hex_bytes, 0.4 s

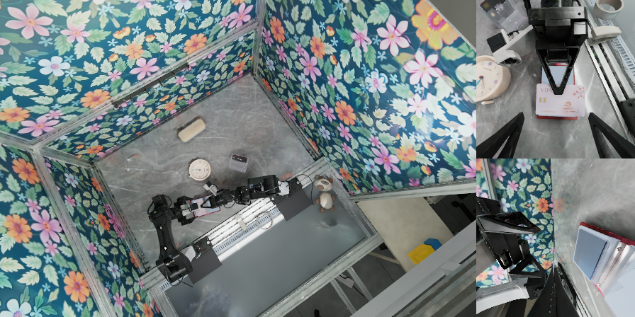R -193 1306 24, -93 21 -30, 20 98 7, 0. L -244 1281 11, 61 77 21, 30 3 -95, 94. Camera 1388, 0 98 21, 100 0 0

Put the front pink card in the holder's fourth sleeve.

800800800800800800FFF7C98098527F7802815000
